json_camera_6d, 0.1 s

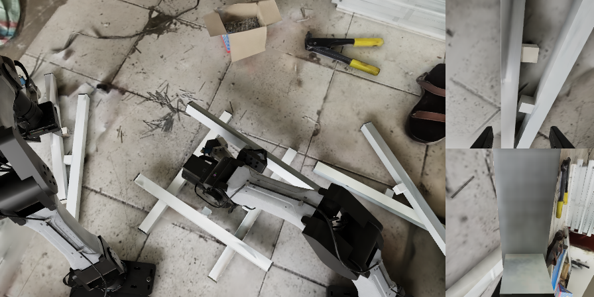R 93 20 889, 50 -40 76, 33 -73 -60, 24. L -435 -34 901, 1 40 92, 94 -31 13, 52. Camera 921, 0 -38 -92
{"right": {"position": [0.093, 0.020, 0.889], "rotation": [-0.799, -0.556, 0.230, 0.333, -0.726, -0.602], "gripper": 0.024}, "left": {"position": [-0.435, -0.034, 0.901], "rotation": [-0.334, -0.864, 0.376, 0.942, -0.310, 0.125], "gripper": 0.052}}

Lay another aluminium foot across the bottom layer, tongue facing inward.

{"right": {"position": [0.083, 0.019, 0.911], "rotation": [-0.834, -0.511, 0.207, 0.261, -0.697, -0.668], "gripper": 0.000}, "left": {"position": [-0.449, -0.038, 0.919], "rotation": [-0.260, -0.892, 0.369, 0.965, -0.239, 0.104], "gripper": 0.053}}
